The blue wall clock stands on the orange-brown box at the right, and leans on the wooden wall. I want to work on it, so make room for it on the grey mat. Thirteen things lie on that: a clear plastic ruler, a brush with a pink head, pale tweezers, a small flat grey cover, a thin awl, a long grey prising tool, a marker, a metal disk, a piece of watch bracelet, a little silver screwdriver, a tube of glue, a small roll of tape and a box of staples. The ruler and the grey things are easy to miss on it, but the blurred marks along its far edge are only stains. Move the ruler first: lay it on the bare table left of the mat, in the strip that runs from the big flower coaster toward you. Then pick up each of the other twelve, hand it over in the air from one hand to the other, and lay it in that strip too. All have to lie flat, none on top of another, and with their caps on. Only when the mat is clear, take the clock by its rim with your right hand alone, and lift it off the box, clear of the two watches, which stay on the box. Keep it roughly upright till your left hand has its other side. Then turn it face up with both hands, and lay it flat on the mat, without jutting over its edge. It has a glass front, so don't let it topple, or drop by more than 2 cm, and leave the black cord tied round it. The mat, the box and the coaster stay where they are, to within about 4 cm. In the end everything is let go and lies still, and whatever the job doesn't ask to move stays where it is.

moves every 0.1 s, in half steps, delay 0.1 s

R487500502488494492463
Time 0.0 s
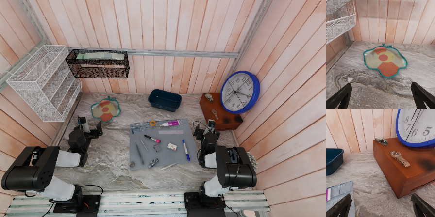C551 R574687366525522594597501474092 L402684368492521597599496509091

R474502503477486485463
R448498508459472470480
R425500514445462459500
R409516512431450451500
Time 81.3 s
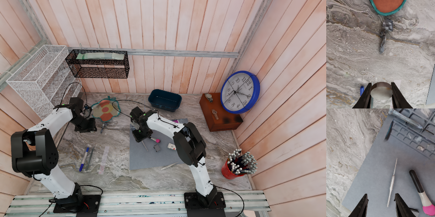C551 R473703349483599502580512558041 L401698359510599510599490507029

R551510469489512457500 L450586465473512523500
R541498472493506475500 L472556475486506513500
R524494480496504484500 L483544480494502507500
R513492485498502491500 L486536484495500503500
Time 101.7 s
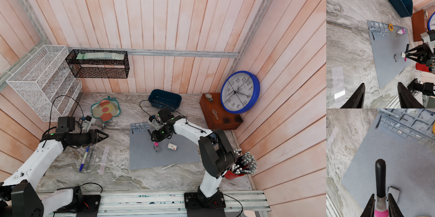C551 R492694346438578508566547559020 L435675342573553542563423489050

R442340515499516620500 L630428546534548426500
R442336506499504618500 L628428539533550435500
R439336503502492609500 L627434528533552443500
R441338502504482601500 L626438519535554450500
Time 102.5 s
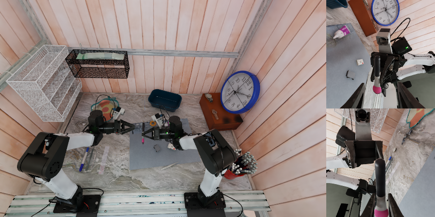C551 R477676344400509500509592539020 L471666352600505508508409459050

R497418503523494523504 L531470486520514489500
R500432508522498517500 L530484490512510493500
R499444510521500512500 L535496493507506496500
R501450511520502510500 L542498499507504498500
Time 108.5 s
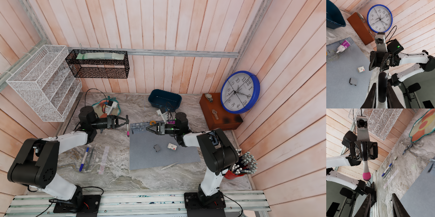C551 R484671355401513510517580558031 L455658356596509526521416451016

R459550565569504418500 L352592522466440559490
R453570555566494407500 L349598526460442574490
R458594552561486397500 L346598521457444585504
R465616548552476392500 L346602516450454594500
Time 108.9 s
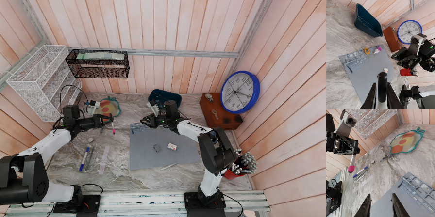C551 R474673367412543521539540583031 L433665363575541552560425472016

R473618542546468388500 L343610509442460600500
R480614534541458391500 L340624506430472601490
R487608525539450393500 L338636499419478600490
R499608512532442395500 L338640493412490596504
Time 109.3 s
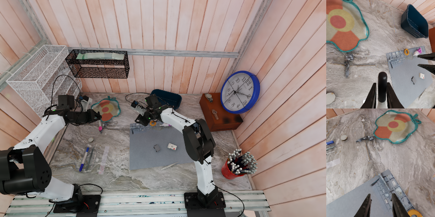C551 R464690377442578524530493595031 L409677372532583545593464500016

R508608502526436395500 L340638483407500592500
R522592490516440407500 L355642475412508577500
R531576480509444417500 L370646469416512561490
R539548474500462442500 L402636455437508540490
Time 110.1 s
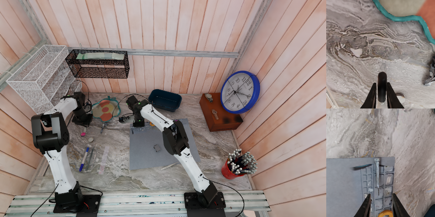C551 R466704378481596520485477596031 L385706375492600504600508500016

R503500488 L487558471485496500490
R500500492 L488552468484496499504
R498502493 L489548466484496499500
R497504495 L490542468484496499500
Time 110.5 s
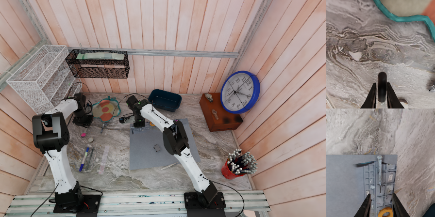C551 R467703378481596519485478596031 L384708375491600505600509499016

R497508495 L489542466484494499490
R497508495 L489540466484494499490
R497506497 L491540466482494499504
R496502499 L492536469484496499500
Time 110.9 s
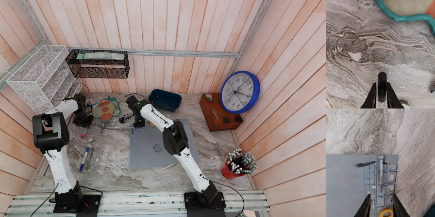C551 R467704377482597518484479596031 L383711374491600502600509500016

L495522476488496499500
L499508483494498500490
L500498494
R498496499 L501496496498498499504
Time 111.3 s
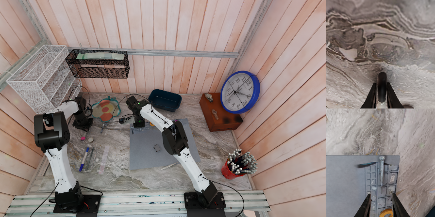C551 R467704377482597518484479596031 L383714372492600498600508500016

R498496499 L501496498
R498496499 L500496500500498500490
R498496499
L500496500500500500504
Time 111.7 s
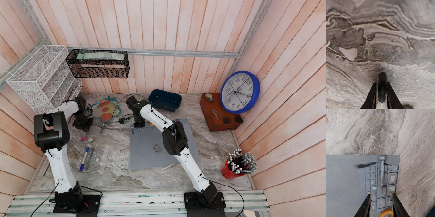C551 R466704377482597518484479596031 L383714371491600497600509500016

L501496502
L501496504502500501490
L500496506
L501498504502500501504
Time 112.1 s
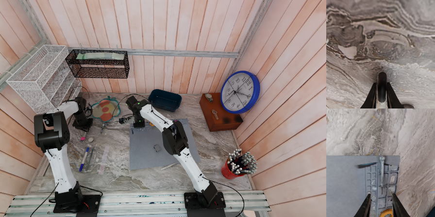C551 R466704377482597518484479597031 L383714371492600497600509501016

R495510505502502501500 L501496504502500501514
R489522509502504501500 L501496504502500501511
R487536511502506501500 L503494505502500499507
R485548515502508501500 L503494505
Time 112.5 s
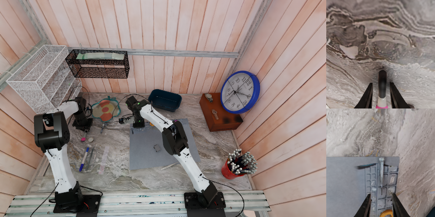C551 R465705377481596518484479596031 L383713371491600497600509501026

R492550514500508500500 L503486505
R494544513501506498500 L503478505
R497534512 L505460505
R497522512 L507446506
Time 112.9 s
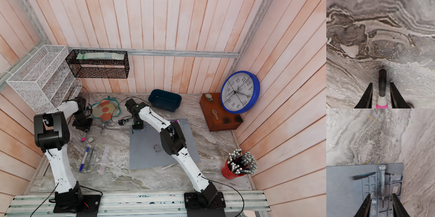C551 R464712378482597517486480597031 L383712371491600496600509501026

R497516512 L507444504
R499512512 L508444502
R499512510 L506446500
R500514508 L506446500
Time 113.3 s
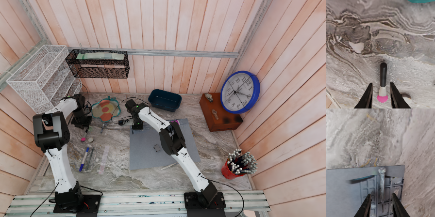C551 R464712378482597518486479597031 L383708371491599495600509501026

R502514509 L507446504506502500500
R502516507 L507448504506502500500
R502516507 L507450506506502500500
R502514507 L505452504506502500500
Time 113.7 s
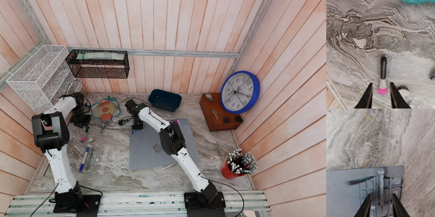C551 R463713379481597518487479597031 L383704371491599495600509501026

R503512505 L505454504506502500500
R503512505 L505460504506502500500
R503512505 L507464504508502500500
R501512502 L507468506508502500500
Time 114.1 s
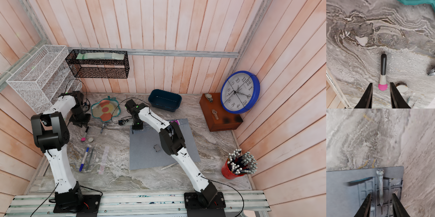C551 R463713379481597519487479597031 L383702371491599494600509501026

R501512502 L507470506508502500500
R501512502 L505472505508502500500
R501512502 L505472505508502500500
R501512502 L505474504506502500500
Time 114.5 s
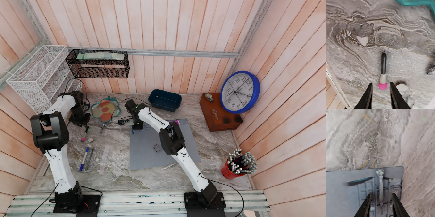C551 R463713379482597519487479597031 L383700372491600497600509501026

R501510502 L503484503
R501510502 L502496501
R501510502
R501510502 L501504502
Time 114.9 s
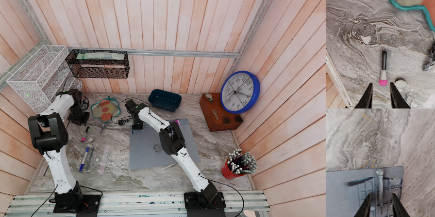C551 R463713379482597519487479597031 L383698372491600498600509501026

R501510502 L501504502
R501510502 L499504502
R501510502 L499504502
R501510502 L500504500
R501510502 L502504501
R501512502 L500506500
R501510502 L500506500
R501508502500502500469 L500506500498500499515
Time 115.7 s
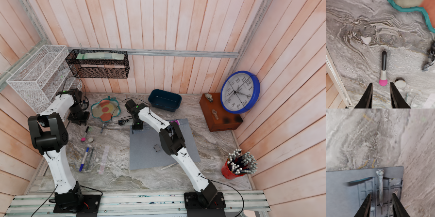C551 R463713379482597519487479597031 L383698372491600498600509501026

R501504502500502500469 L500506500498500499515
R502500501500500500489 L501506498498500499508
R504500501500500500496 L501508498
L501508498
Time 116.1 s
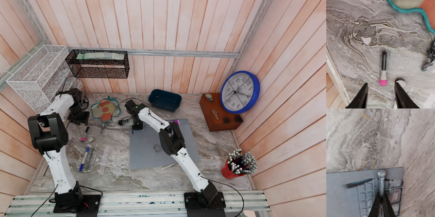C551 R463713379482597519488479597006 L383697372491600499600509501041

L501508498
L501506498
L501504498
R504470501 L507486496515496490500
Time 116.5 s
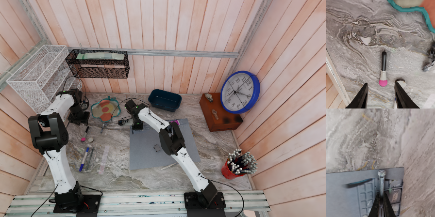C551 R463713379482596519488479597006 L383698372492600498600508501041

R504442499 L516468496532492482500
R509412492499512516496 L551440483554488463500
R515386477496524530496 L572400487579484450500
R522364460490538555496 L600382493593486437500
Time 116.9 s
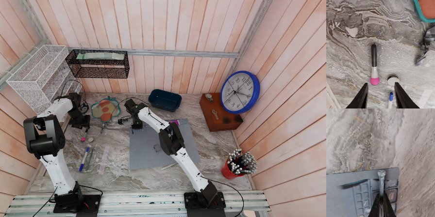C551 R465713376481597518494481598006 L392695363509599514599490506041

R512332464493550581496 L620382501596490427500
R506318473494556602496 L639396502588502419500
R495314480495558613496 L646406500581512413500
R489324474489550620496 L652406498576524409500
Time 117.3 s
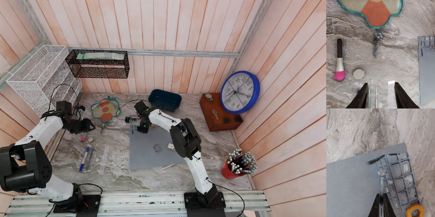C551 R473701369459589520525490596006 L408685358538581545591458501041

R488338463484542620496 L656400493574534409500
R490342455477532623496 L663394490568544413500
R495338451475524624496 L665388485564552421500
R498334448471510625496 L663386482560556430500
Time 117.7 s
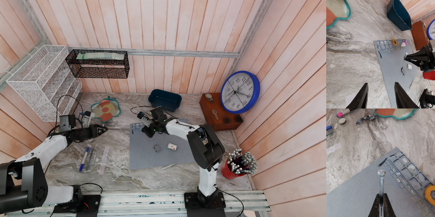C551 R477693359424560524548528583006 L435679353576541551559425472041

R502330440471500623496 L659388477557556437500
R502332436471484615496 L656400478551560444500
R502336428474474607496 L659410477548562449500
R492346440482466591496 L637418479546564455500
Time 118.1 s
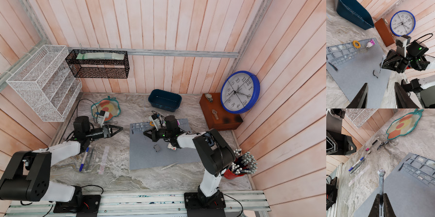C551 R479684351406526520532563570006 L456673352592516535532418452041

R486372448487464573496 L614420479546562461500
R488400461497470547496 L574416488546542470500
R498416470504478530496 L544420485541524479500
R503426476512486518496 L528434483533512487500
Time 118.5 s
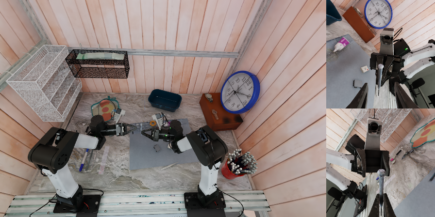C551 R477675347400501509506576565006 L471669352599500512507421439041

R503442482511490512496 L527452487523506492500
R502454486510494507496 L531464492516502494500
R503458488510494507496 L534470497514500496500
R503460490511496505496 L527474501514498496500
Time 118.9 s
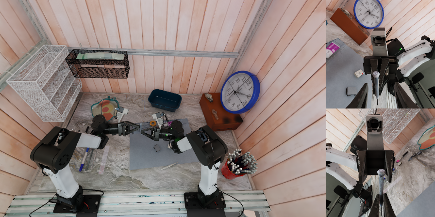C551 R477672346400498506502576565006 L476666350600497507503424435041

R502466494511498505496 L519478505512496495500
R502478499508500502496 L509482505511496497500
R501492502 L505484504509496496500
L503482503511496497500
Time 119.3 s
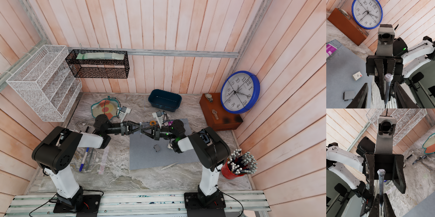C551 R477668345400495504499573569006 L478665350600497508503424435041

R501504504 L503482503511496497500
R501504504 L504482501512498495500
R499504504 L502480501512498495500
R499502504 L502480501512498495500
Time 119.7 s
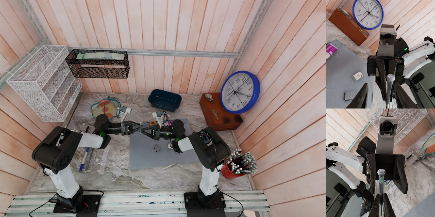C551 R477668345400495504499573569006 L479665350600497509503425434041

L500484500509498496500
L500486500507500498500
L501490498
L501492498
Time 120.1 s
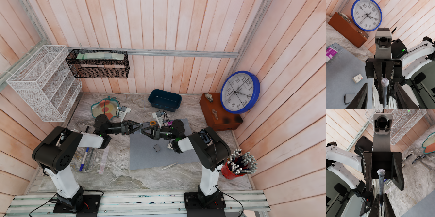C551 R477668345400496504500573568006 L479663351599495509503427432041

L499496498
hold
hold
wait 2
L499498498500500500460
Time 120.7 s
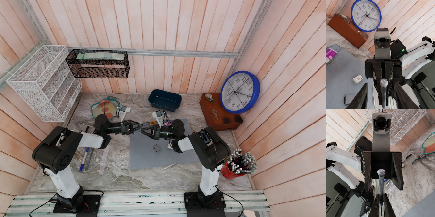C551 R477668345400496504500573569006 L479663351599495509503428431030

L499498498500500500460
L501498498500500500482
L500500500498500499495
L500500500498500499495
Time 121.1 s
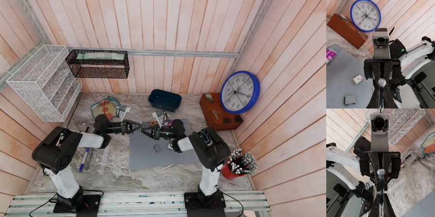C551 R477668345400496505500573568006 L479663350599495509502428431006

L500500500498500499495
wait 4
R501498498499498502540
R501498498499498502540
R501500498500500500540
R500506500498500499515
R499508502496500499507
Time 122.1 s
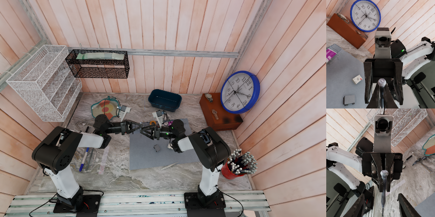C551 R477667345400495504499572569058 L479663350599495509502427431006

R500508500
R500508500
R500508500
R512508501 L475504499
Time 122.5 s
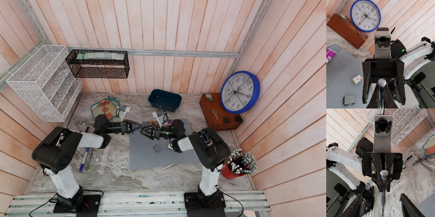C551 R477667345400494504499572569058 L479663350599495509502427431006

R523508500 L450506500
R547514497492508491500 L409514505493484509495
R563518491485514481500 L377520515487468517495
R571524483478520469500 L365524522480456527495
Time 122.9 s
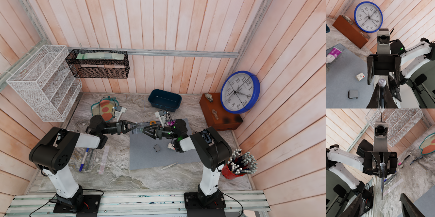C551 R483668346400498509504575566058 L467664352598497518510426434006

R570528482474522459500 L367532529475450537495
R562562480469522448500 L371562538464448546495
R556600479459524438500 L369586544452448551495
R544630477455524425500 L370596548447448562495
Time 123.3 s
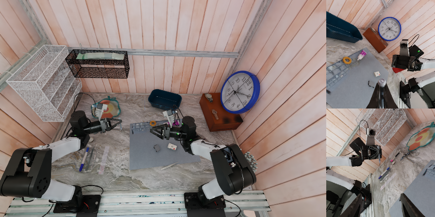C551 R493667344403515519524576560058 L446663359588515544540427445006

R536634477456524415500 L367598543442448571495
R528628475462518400500 L370600534435454581495
R524624467465510388500 L366606530429460588495
R526626466468500380500 L364622526418468591495
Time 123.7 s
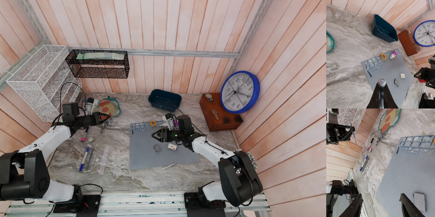C551 R495679344420555524559567544058 L427669372562553558575439475006

R537636467467494374500 L363634515409476593495
R548638462466486372500 L364640503403488593495
R555624460468478372500 L369636494398498589495
R557592460472474386500 L385640482404506574495
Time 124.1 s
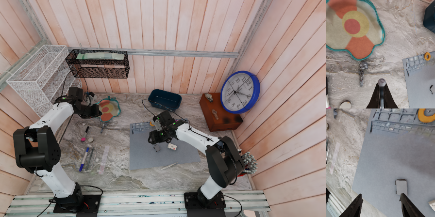C551 R493696343460591511585532542058 L407685384524590537596474502006

R559568461476472402500 L399644469408512561495
R559540461481480430500 L431632449429512538495
R555522466486488454500 L455614446450510521495
R546510470490492470500 L477580443468506510495
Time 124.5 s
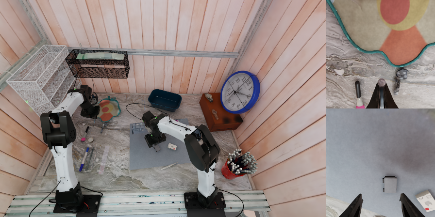C551 R496703342492600502587506549058 L396705386502600507600498503006

R532506474491494479500 L489558459478504504495
R523506477492494485500 L492548471482504503495
R519506478491494487500 L495546474485502502495
R514504481493494490500 L496544472484502499495
